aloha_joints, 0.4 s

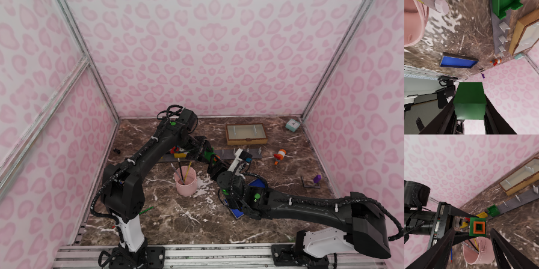R joints 66 81 51 7 51 63, 276 -7 247, 94 21 -25, -3 -71 -70, 65. L joints -26 105 96 -61 38 -95, 318 27 206, -4 -66 -75, 88 -37 28, 40. Camera -117 58 883, 63 0 -77, -1 -100 -1
[-0.461, 1.840, 1.671, -1.064, 0.656, -1.662, 0.42, 1.158, 1.409, 0.891, 0.124, 0.893, 1.106, 0.69]

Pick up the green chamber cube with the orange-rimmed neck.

[-0.456, 1.836, 1.696, -1.029, 0.704, -1.679, 0.27, 1.158, 1.409, 0.891, 0.125, 0.893, 1.106, 0.68]
